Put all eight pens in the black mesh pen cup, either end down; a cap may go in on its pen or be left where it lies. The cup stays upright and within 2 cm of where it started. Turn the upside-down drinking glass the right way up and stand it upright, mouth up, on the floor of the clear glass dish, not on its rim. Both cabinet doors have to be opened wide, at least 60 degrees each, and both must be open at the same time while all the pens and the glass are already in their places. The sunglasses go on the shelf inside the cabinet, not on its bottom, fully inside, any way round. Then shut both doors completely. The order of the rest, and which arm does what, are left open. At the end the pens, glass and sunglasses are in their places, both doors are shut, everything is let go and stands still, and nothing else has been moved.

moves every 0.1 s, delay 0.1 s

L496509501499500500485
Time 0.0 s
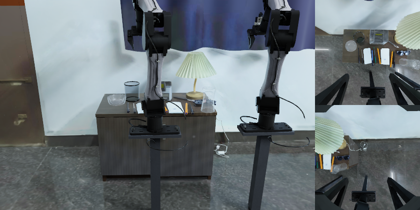C520 R621548578498588547600501502092 L483547572498588548600500504092

L492517502499500500485
L488529504498500500477
L484533506499500500484
L485529508502501501492
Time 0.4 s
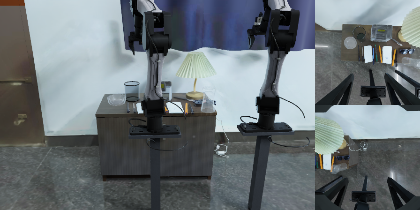C520 R621548578498588547600501502092 L481555572498591542600500506066

L485527509503502501485
L485527511504503501485
L485526511504503500492
L485528511504503500484
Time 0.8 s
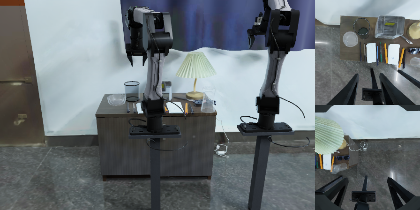C520 R621548578498588547600501502092 L475568572497593537600500508048

L486531512503503500484
L486533512502503500492
L486536513501503500500
L485537513501503499500
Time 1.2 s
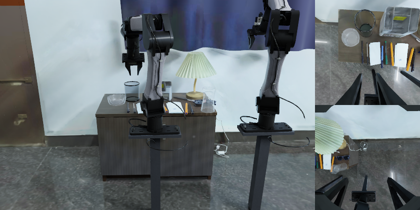C520 R621548578498588547600501502092 L471580573497593535600500508032

L486536513501503499500
L486536512
L487537512502502500500
L487537511501502500500
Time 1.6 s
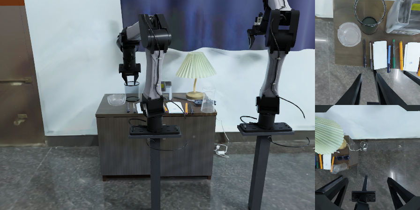C520 R621548578498588547600501502092 L466593575497595532600500508032

L489535511
L491531510501502500500
L493527508
L494522508501502500500
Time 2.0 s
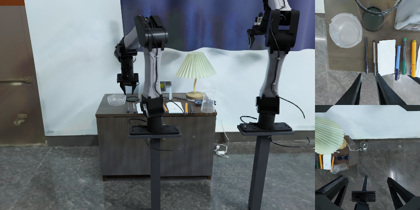C520 R621548578498588547600501502092 L463604576498595530600500508032

L495519506
L497512504
L498511502
L498510501
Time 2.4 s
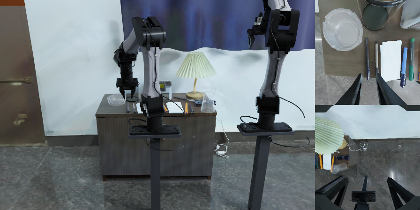C520 R621548578498588547600501502092 L462610577498595530600500507032

L499512501500501499500
L499513500
L500513500499501498500
L500513500
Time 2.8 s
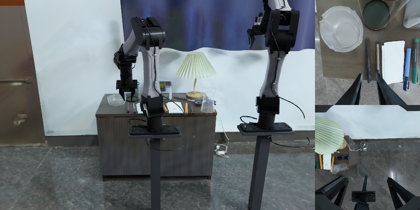C520 R621548578498588547600501502092 L462612578498595530600500508032

L500510500
L501507500
L501504499
L501503499
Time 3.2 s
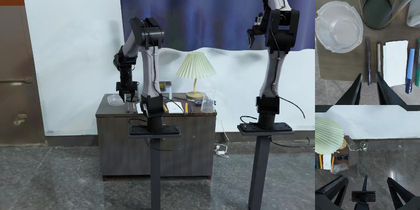C520 R621548578498588547600501502092 L462614578498595530600500508032

L501504499
L501504499
L502503499
L502502499
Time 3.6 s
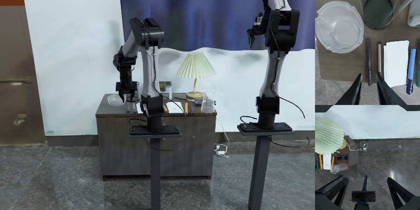C520 R621548578498588547600501502092 L461615578498595530600500507032

L502501500
hold
hold
hold
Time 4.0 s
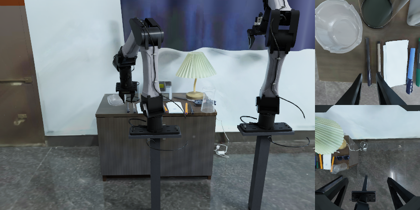C520 R621548578498588547600501502092 L462615578499595530600499507032

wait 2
L500502499
L500504499499499500500
L499506500
L498507501500498501500
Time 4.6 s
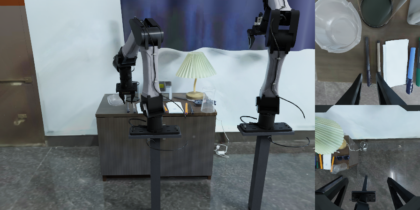C520 R621548578498588547600501502092 L462616577500596529600498507032

L497507501
L497507501501497501500
L496507502501497501500
L496506502501497501500
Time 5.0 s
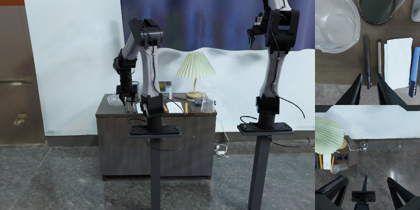C520 R621548578498588547600501502092 L462619577500596529600498507032

L496506502500497501500
L496507502500497501500
L496507501500497501500
L497507500500497501500
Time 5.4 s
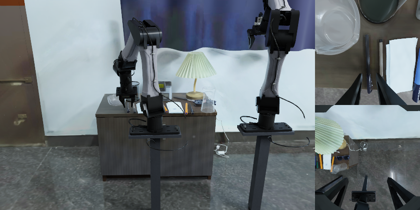C520 R621548578498588547600501502092 L462621577500596529600498507032

L497507501501497501500
L496505501501497501500
L496505502501497501500
L496505502501497501500
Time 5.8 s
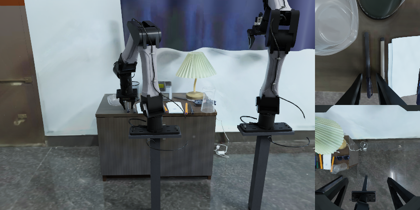C520 R621548578498588547600501502092 L462624577500596529600498507032

L497507502500497501500
L497508501
L498511500
L499513498
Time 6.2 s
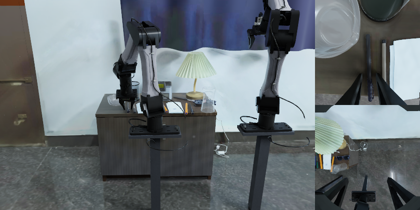C520 R621548578498588547600501502092 L461624578499595531600499507032

L500500500500500500500
L500500500500500500500
hold
hold
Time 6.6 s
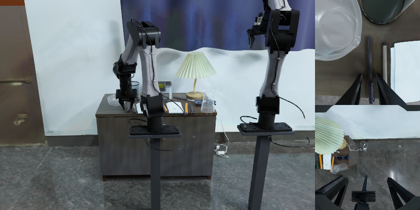C520 R621548578498588547600501502092 L461624579498595532600500507032

L500501499499500500476
L500501499499500500476
L501501499499500499480
L501501499499500500490
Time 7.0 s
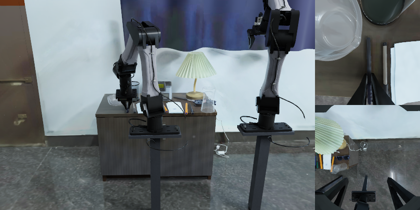C520 R621548578498588547600501502092 L461624579498595532600500507010

L501501498499500500492
L501501498499500500492
L501501498499500500492
hold
L501495497
L501489497
L500473494500497500492
L499457492501495500492
L489446489502488501492
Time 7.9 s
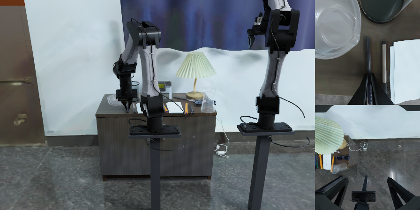C520 R621548578498588547600501502092 L462623577499595530600499507009

L477439492505481503492
L465451491504475503492
L459464487502472502492
L457484487500471502492
